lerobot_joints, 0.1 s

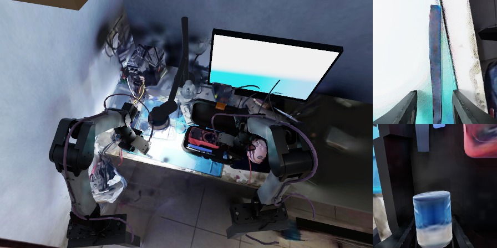R joints 5 98 50 -47 -16 -59, 240 -242 36, -10 27 -96, 88 -42 -21, 31. L joints -18 117 73 -49 11 105, 318 169 19, -11 -17 -98, -84 54 0, 32. Camera -136 -35 937, 53 -3 -85, -8 -100 -2
{"right_j1.pos": 4.9, "right_j2.pos": 97.7, "right_j3.pos": 49.7, "right_j4.pos": -46.8, "right_j5.pos": -16.2, "right_j6.pos": -59.3, "right_grip.pos": 34, "left_j1.pos": -18.3, "left_j2.pos": 117.3, "left_j3.pos": 72.9, "left_j4.pos": -48.7, "left_j5.pos": 11.4, "left_j6.pos": 104.9, "left_grip.pos": 36}

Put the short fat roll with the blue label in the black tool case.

{"right_j1.pos": 4.6, "right_j2.pos": 98.6, "right_j3.pos": 49.6, "right_j4.pos": -45.5, "right_j5.pos": -16.2, "right_j6.pos": -59.0, "right_grip.pos": 51, "left_j1.pos": -18.4, "left_j2.pos": 117.4, "left_j3.pos": 72.0, "left_j4.pos": -47.5, "left_j5.pos": 11.5, "left_j6.pos": 104.7, "left_grip.pos": 36}
